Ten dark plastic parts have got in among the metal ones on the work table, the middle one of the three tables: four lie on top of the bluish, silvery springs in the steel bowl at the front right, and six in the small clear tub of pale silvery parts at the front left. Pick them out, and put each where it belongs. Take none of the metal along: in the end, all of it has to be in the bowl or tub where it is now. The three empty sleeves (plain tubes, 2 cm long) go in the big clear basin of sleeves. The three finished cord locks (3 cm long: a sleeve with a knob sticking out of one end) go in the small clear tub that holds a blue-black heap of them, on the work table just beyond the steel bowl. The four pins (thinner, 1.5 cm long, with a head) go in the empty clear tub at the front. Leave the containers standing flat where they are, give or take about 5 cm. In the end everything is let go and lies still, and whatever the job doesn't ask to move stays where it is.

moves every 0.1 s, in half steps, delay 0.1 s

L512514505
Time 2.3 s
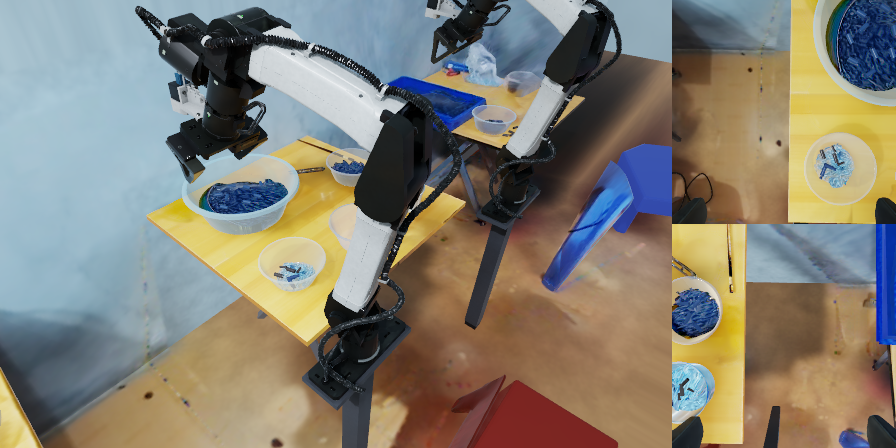C538 R570591536464587534567499574094 L450595407467589530567500574094

L524526510
L546556520498494497483
L560568526498488497483
L567590529496478493466
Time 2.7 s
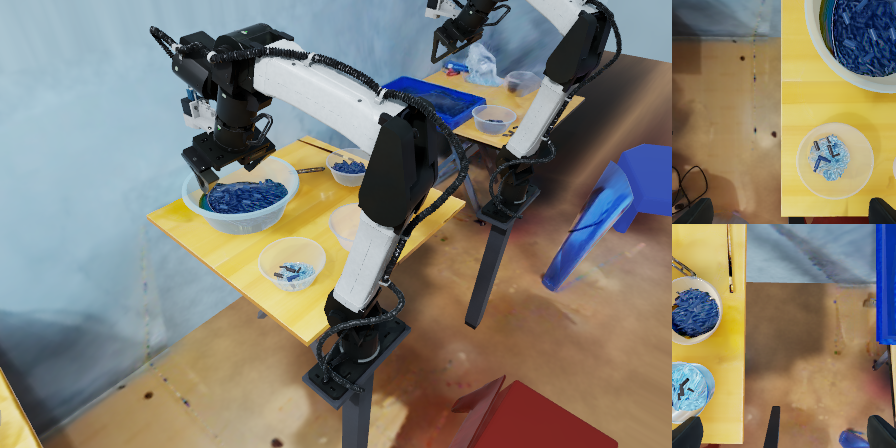C538 R570591536464587534567499574094 L456604409472592527568499573083

L561606528493468492474
L553616525492460490473
L546620525492456490485
L531604522496460497492
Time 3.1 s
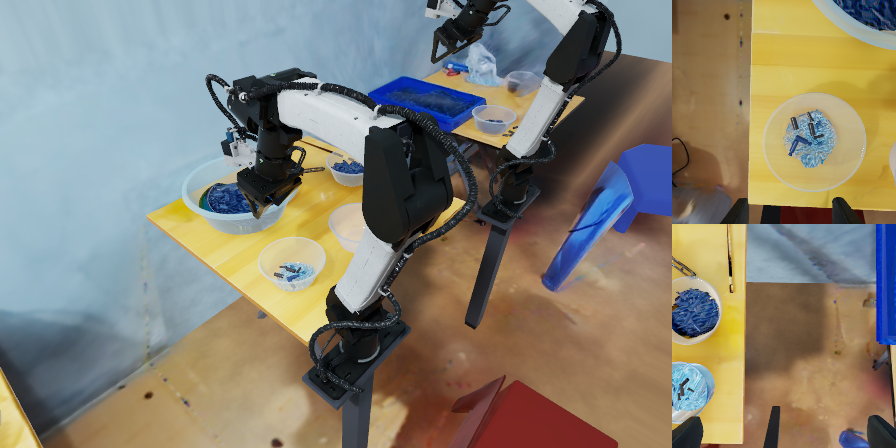C538 R570591536464587534567499574094 L468622413480596518564499577047

L521590521501466502500
L506566519503474505500
L500550516504482507500
L493524516504488507500
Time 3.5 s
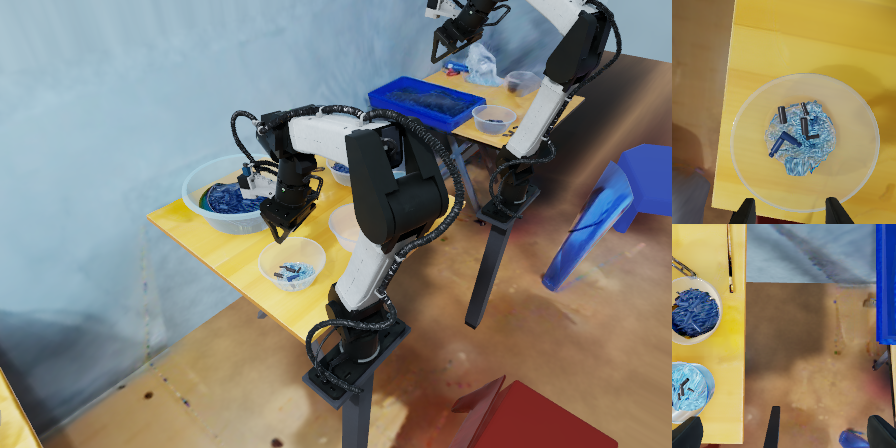C538 R570591536464587534567499574094 L475640415482598510552501586039

L491510509503492505500
L492502507501496506500
L494502501
L496502497
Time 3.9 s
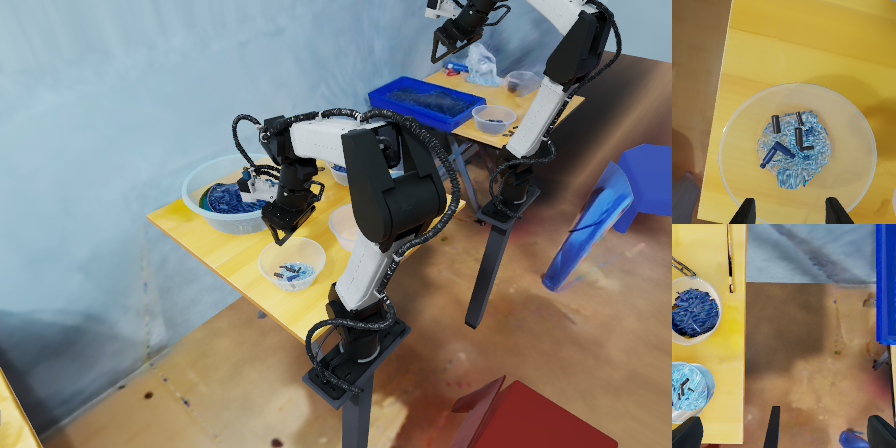C538 R570591536464587534567499574094 L475642416480597512549499587039

L498502497
L500502496
hold
hold
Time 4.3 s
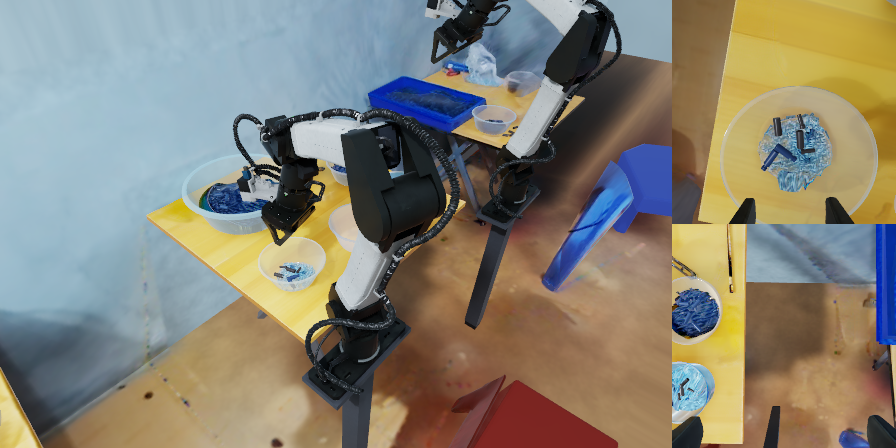C538 R570591536464587534567499574094 L474642416478597512548500588039

hold
hold
hold
L494516501501498497478
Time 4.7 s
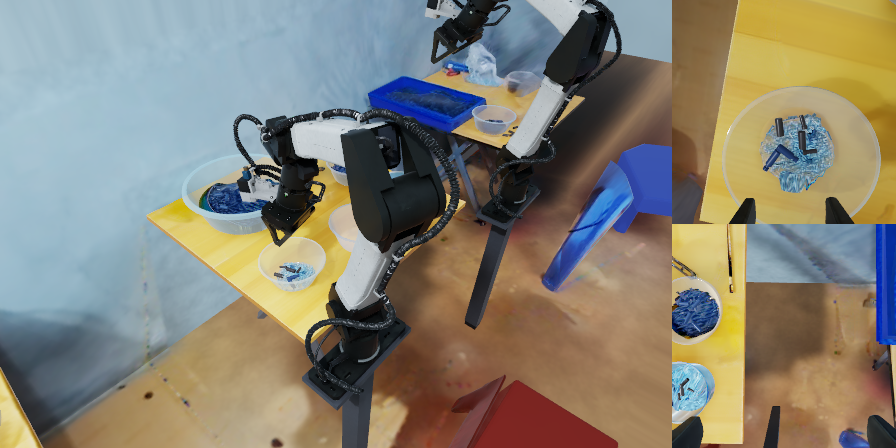C538 R570591536464587534567499574094 L474642416478597511548501588039

L488532502501498497478
L478566505503488496488
L471590509507480496500
L470590512511480496500
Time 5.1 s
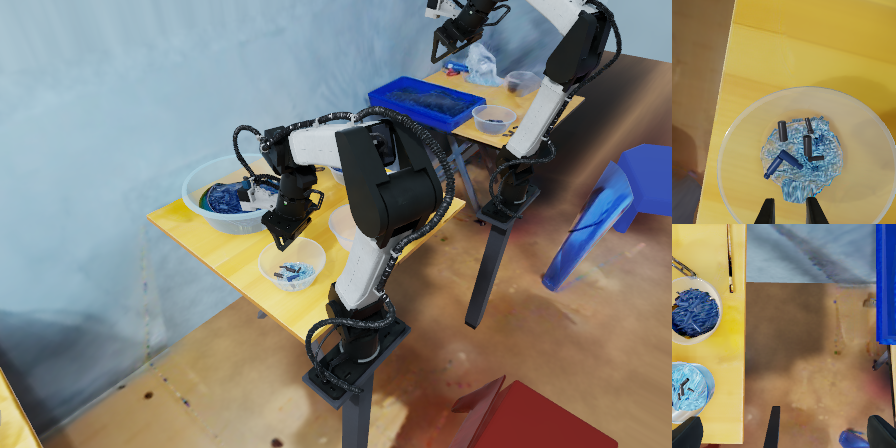C538 R570591536464587534567499574094 L474649415479598508546503589018

L472578520515482498500
L474550528517490502500
L480536530516494500500
L484518525514496501500
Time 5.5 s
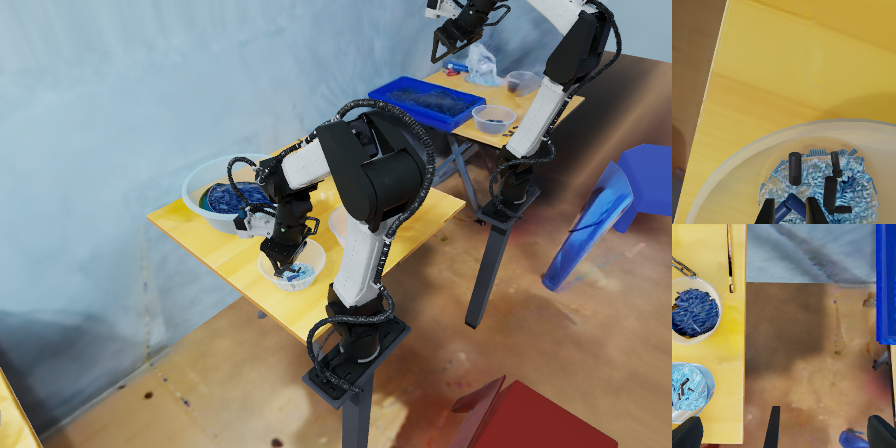C538 R570591536464587534567499574094 L472662414480598506540502592018

L489508518511498499500
L493500513508498498500
L496500509507498496500
L498500505505498497500
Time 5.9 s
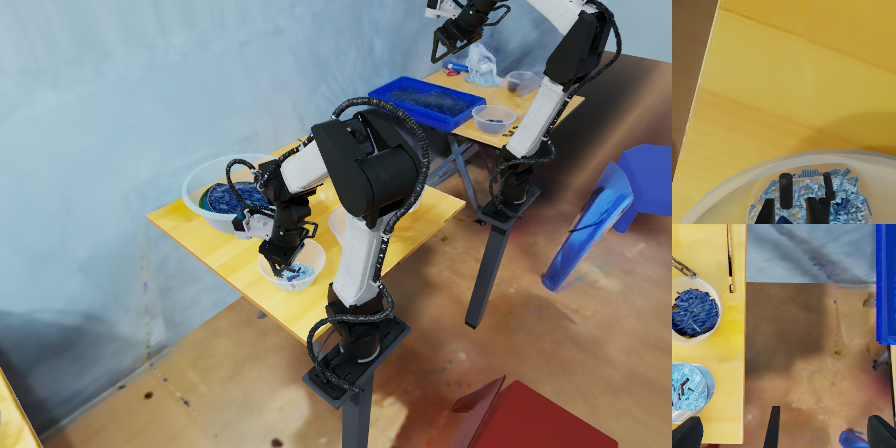C538 R570591536464587534567499574094 L470664416478597509539500592018

L498500505505498497500
L500500504
hold
hold
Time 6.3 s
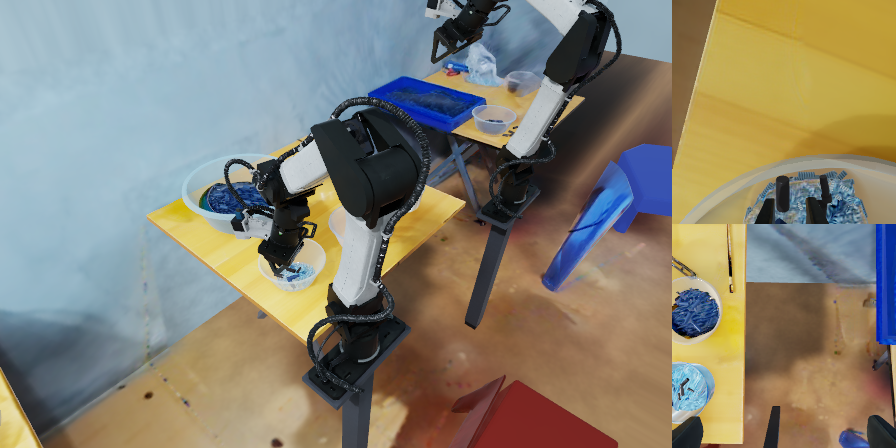C538 R570591536464587534567499574094 L470664417479597511538498592018

hold
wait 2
L501506497497500499500
L502510495496500497500
L502516492493500495500
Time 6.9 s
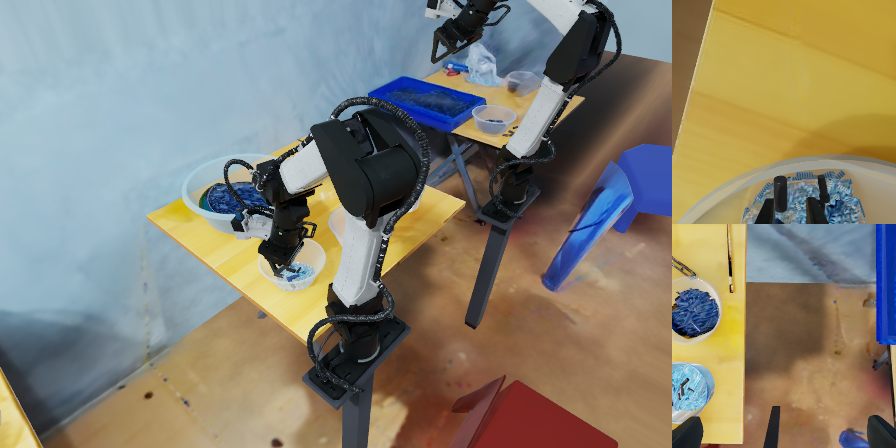C538 R570591536464587534567499574094 L470664417480597511538497592018

L502518492493500495500
L505518493493500495500
L505516493493502495500
L504510495
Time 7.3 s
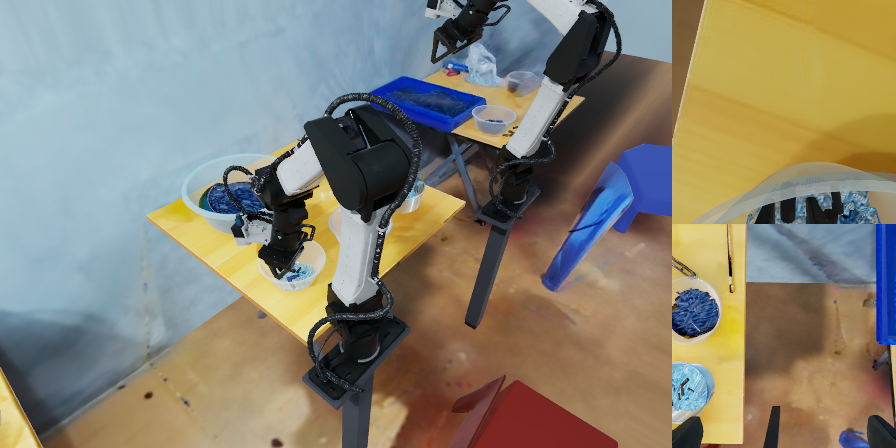C538 R570591536464587534567499574094 L470667416483598507537500593018

L503504496
L503504496
L503504496
L503504496
L503504496
L503504496
L503504496
L501502497
L503502496
L503502496
L503502496
L503502496
L503502496497500499483
L501502497497500499483
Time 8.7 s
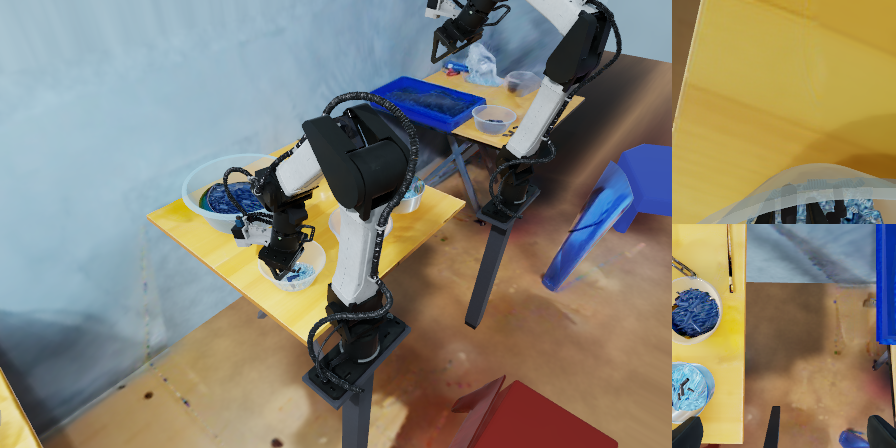C538 R570591536464587534567499574094 L470668416483598507537500593013

L503504496497500499494
L503504496497500499493
L503504496497500499493
L503492496
L503482496
L503462498
L502444499
L499428503
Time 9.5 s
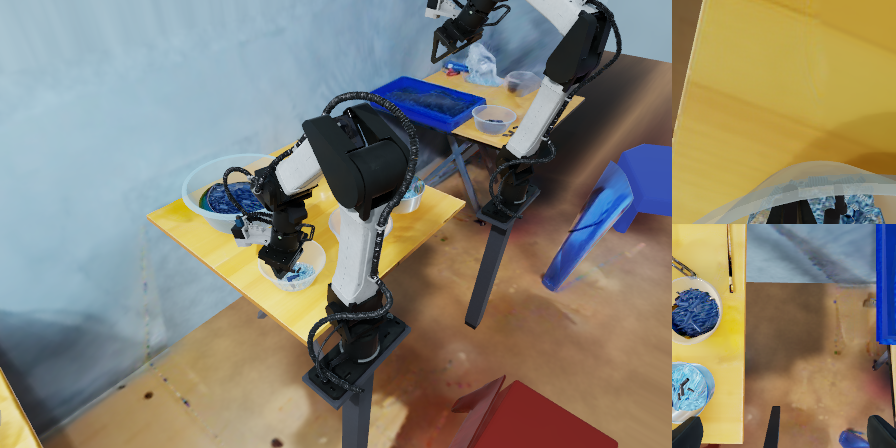C538 R570591536464587534567499574094 L471667415484599505537501593008

L497416504
L501426502
L503440498
L504460495
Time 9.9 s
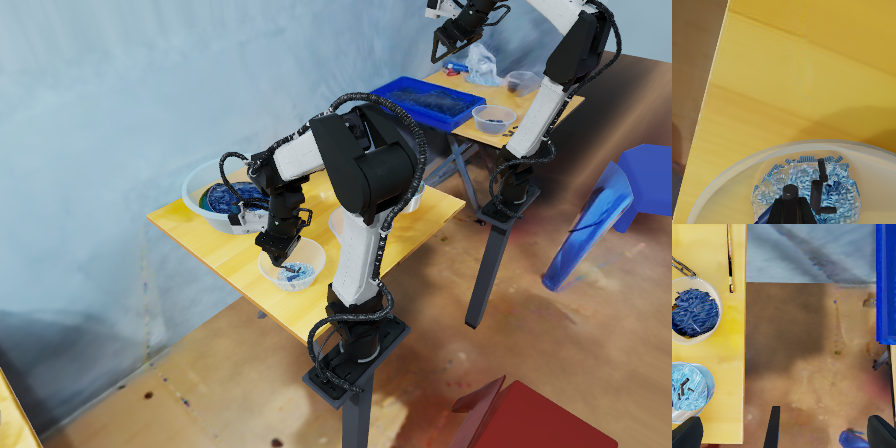C538 R570591536464587534567499574094 L470659416484599505537501593008

L503468496
L499468503
L498468505506500503494
L497468506507500505494
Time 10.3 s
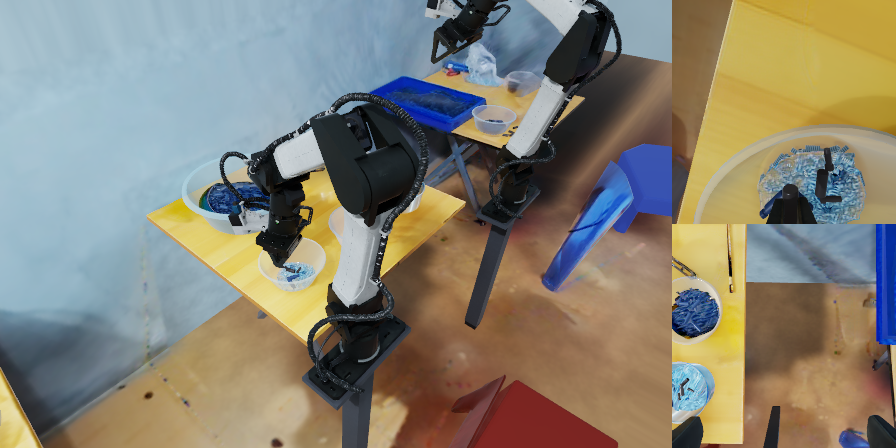C538 R570591536464587534567499574094 L471659415485599503537503593008

L495468507507500505494
L495472507507500505494
L497482504
L500494500
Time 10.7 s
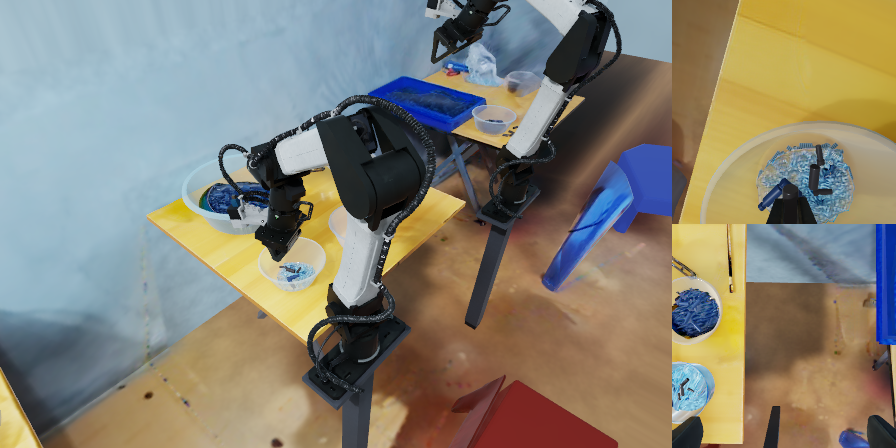C538 R570591536464587534567499574094 L470655416483598506537501593008

hold
hold
hold
hold
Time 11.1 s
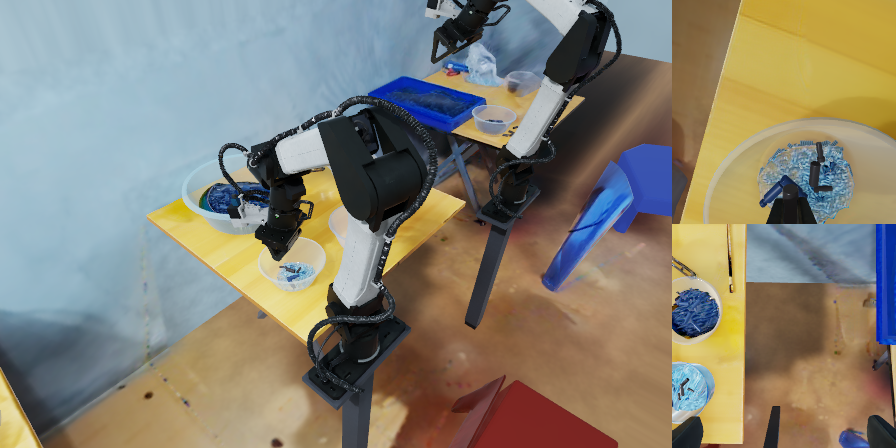C538 R570591536464587534567499574094 L470655415483598506537501593008

L495486512
L489470522
L478446551
L471436571
L463442598495500498494
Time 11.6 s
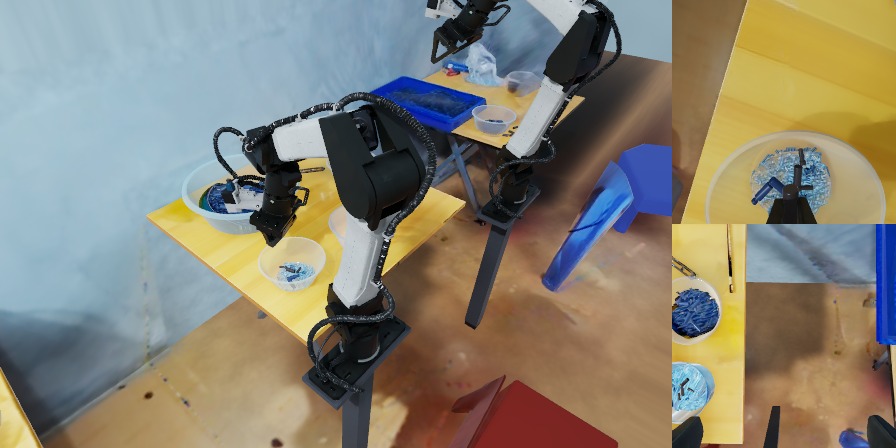C538 R570591536464587534567499574094 L466646422481598510537498593008

L459452612492502498494
L454472619490500499494
L450488624489500501494
L448514625488498502494
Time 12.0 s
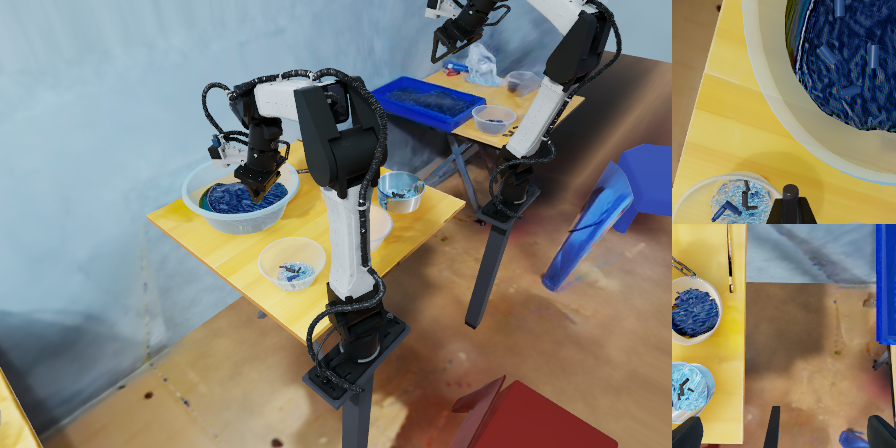C538 R570591536464587534567499574094 L457635444480597513538495592008

L447532626488498502494
L450556615487498501494
L455574603487498501494
L469586568486498499494
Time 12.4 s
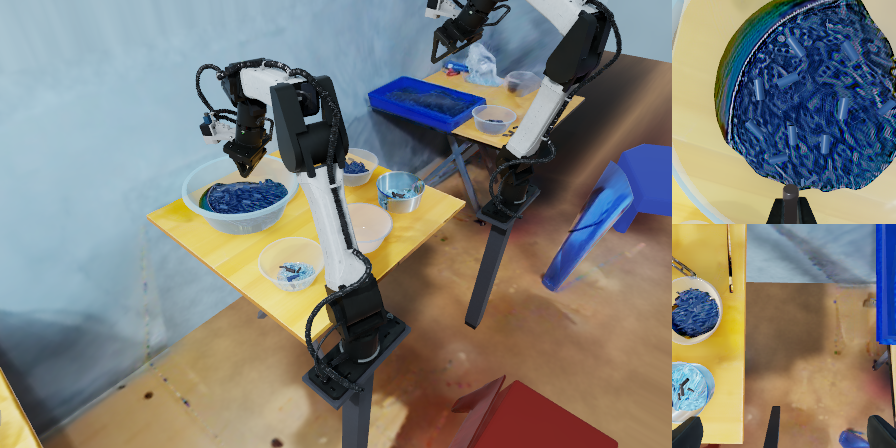C538 R570591536464587534567499574094 L447636467479597514539495592008

L483590544486498499494
L495580516487498501494
L496568509489500501494
L498552505492500502494
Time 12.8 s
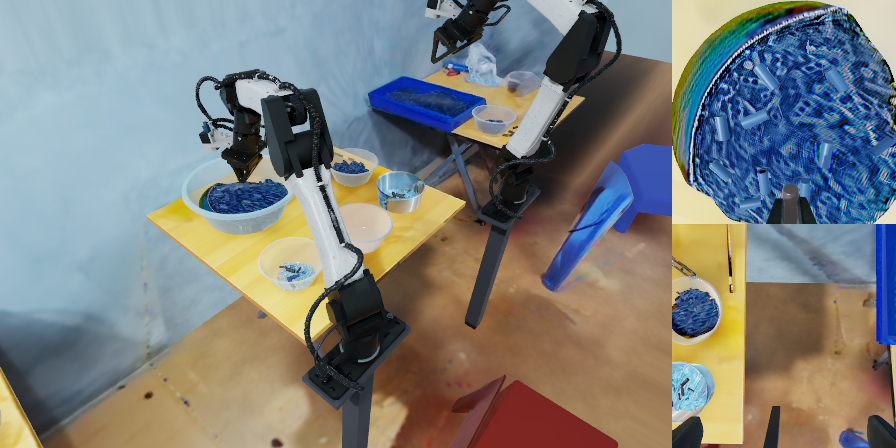C538 R570591536464587534567499574094 L444645474480597511538498592008

L499550503492500502494
L499548503492500502514
L499548503492500502508
L497546504492500502505
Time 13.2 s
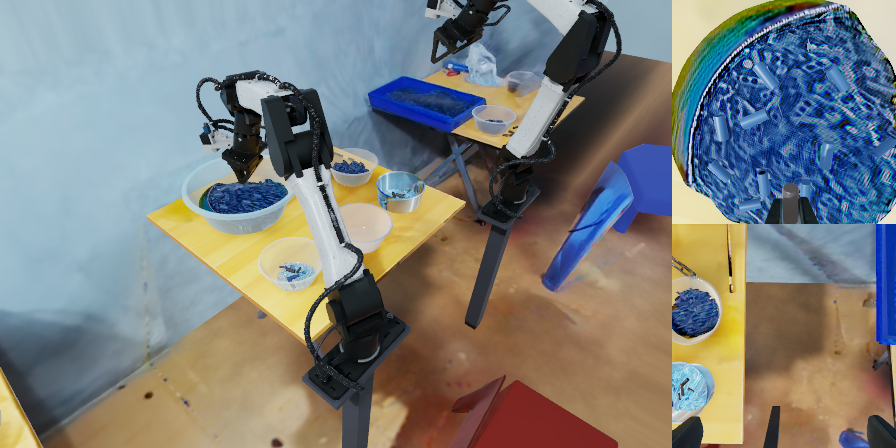C538 R570591536464587534567499574094 L444645474480597511538498592013

L497546504492500502500
L499542503492500502500
L501532502
L501514502
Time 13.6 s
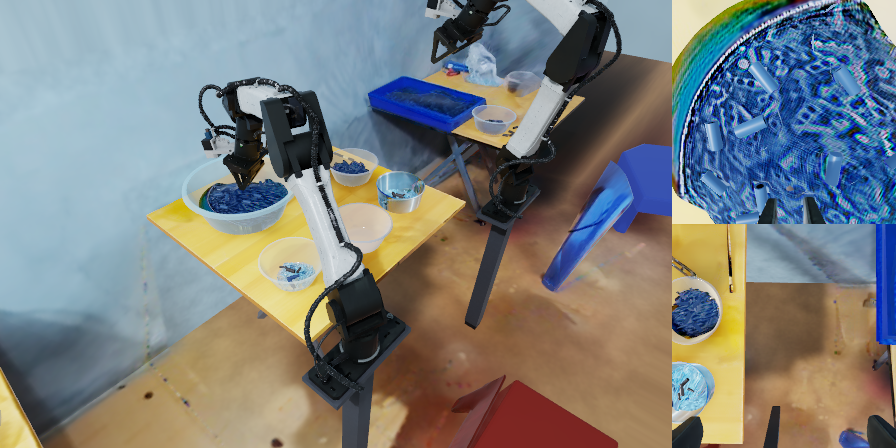C538 R570591536464587534567499574094 L444650474480598508538501592015

hold
L498496501
L499496498
hold
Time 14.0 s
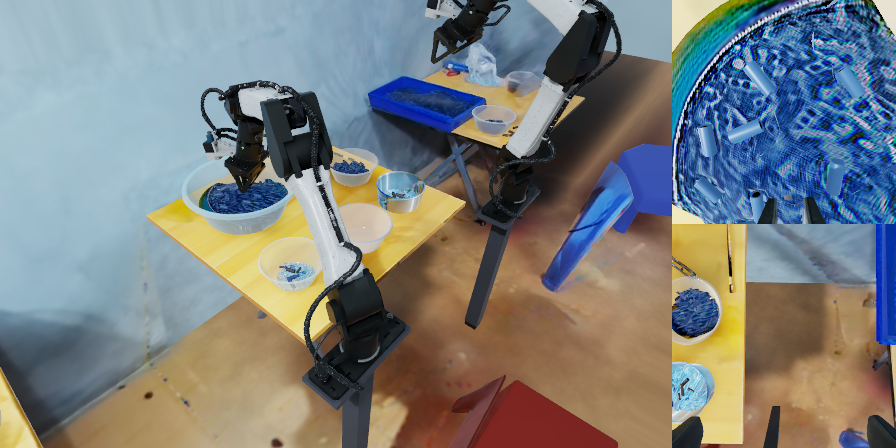C538 R570591536464587534567499574094 L444651474479597507538502592015

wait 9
L506480490502500499507
L511462478502500499507
L527428446503498501505
L541390418505494502500
L559370384510488506492
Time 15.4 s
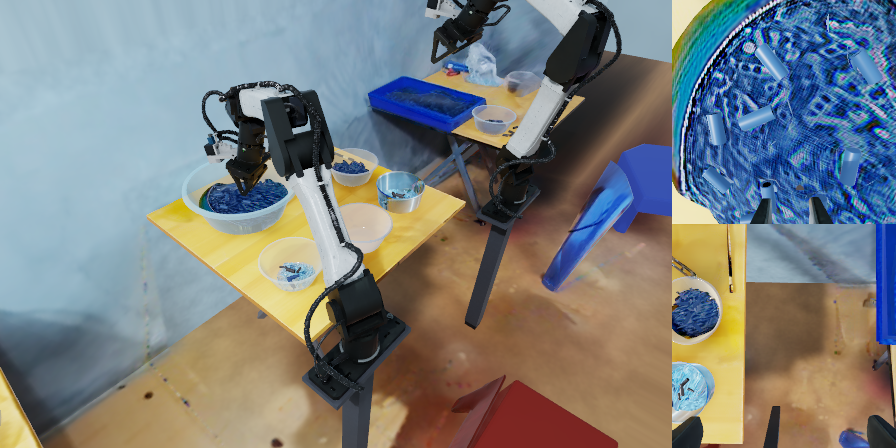C538 R570591536464587534567499574094 L447650470480598505538503592021

L568372368514484508492
L576422350511480508495
L575464351510478510500
L570526362510478510500
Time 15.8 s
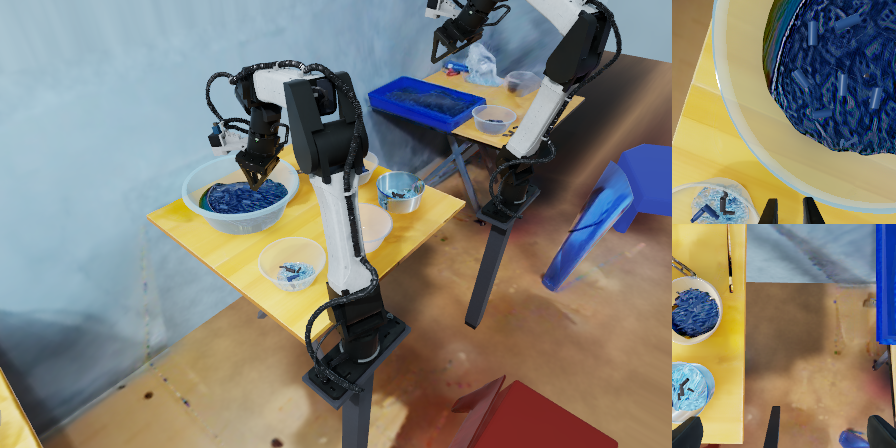C538 R570591536464587534567499574094 L458634447478597506531501595015

L561562383513480511500
L539596423516484512500
L523614455518488511500
L502606492518492513500
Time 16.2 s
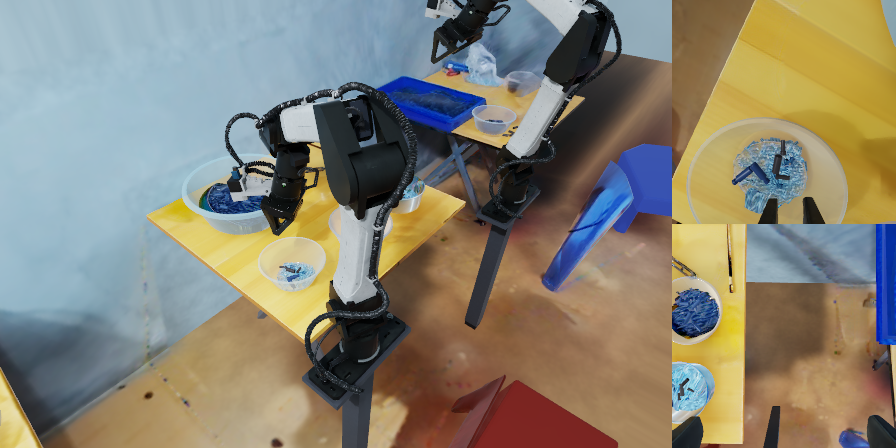C538 R570591536464587534567499574094 L471647423477597501522504597015

L492588514519496514500
L484554532522498515500
L482540533518500513500
L485522527514500508500
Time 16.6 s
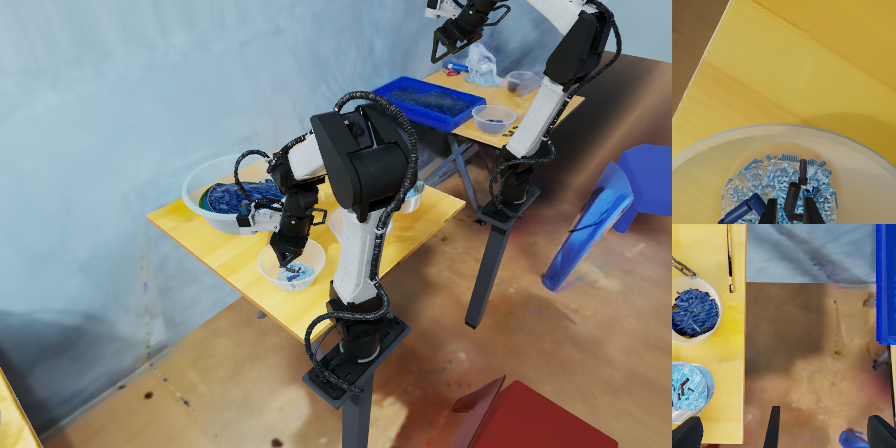C538 R570591536464587534567499574094 L472662420475597504520501598015

L488510520508500507500
L492502514507500505500
L495502507
L496502505
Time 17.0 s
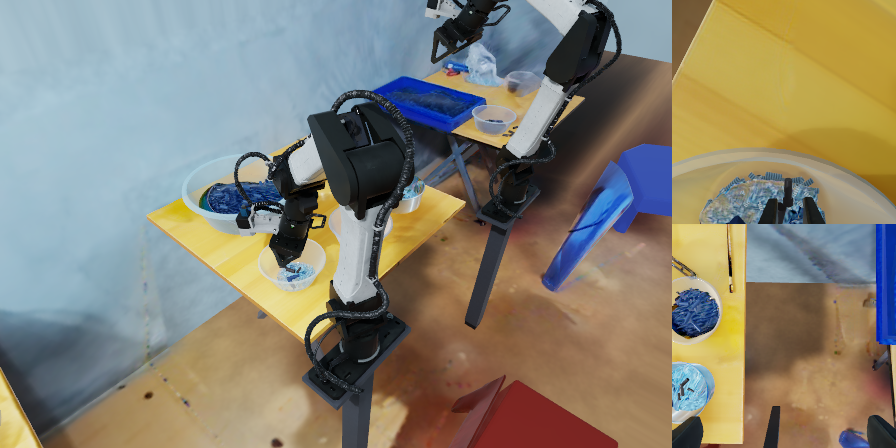C538 R570591536464587534567499574094 L471664422473596508520497598015

L497504504
hold
hold
hold
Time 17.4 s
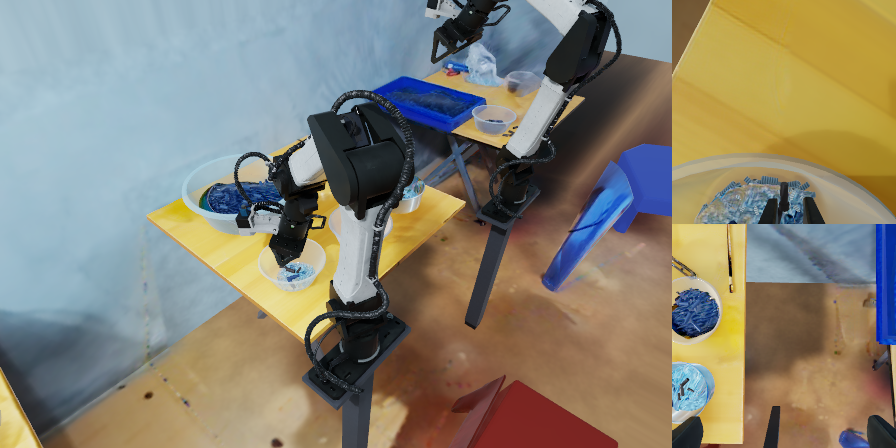C538 R570591536464587534567499574094 L471664423472596509520496598015

hold
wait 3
L503504498497500499500
L505508497495502498500
L505514497494502497500
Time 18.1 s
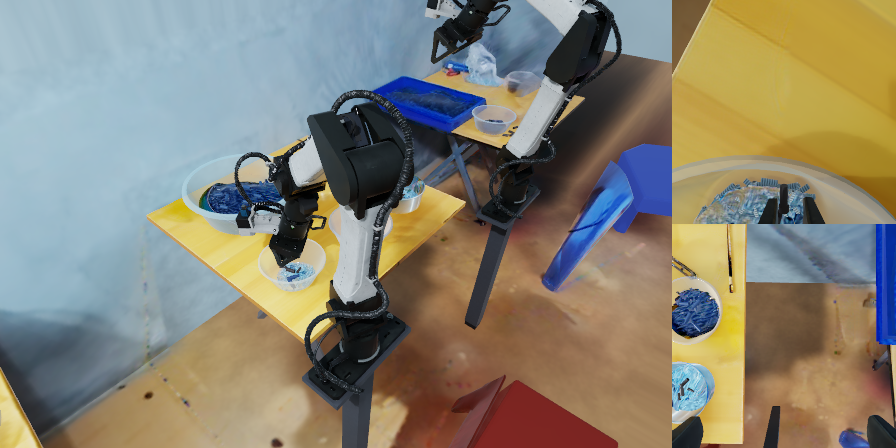C538 R570591536464587534567499574094 L471664423472595509520496598015

L505516493493500495500
L505518493491500496500
L505518493491500496500
L503512494494500497500
